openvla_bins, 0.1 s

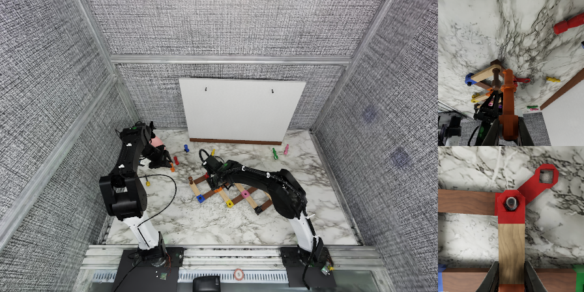R -20 190 937, -20 36 91, 83 -43 36, 26. L -231 85 851, 46 48 75, -1 -84 55, 19. Camera 886, 0 -64 -77

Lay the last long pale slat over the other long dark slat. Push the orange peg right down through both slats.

128 129 129 128 128 128 38 128 128 128 128 128 128 17
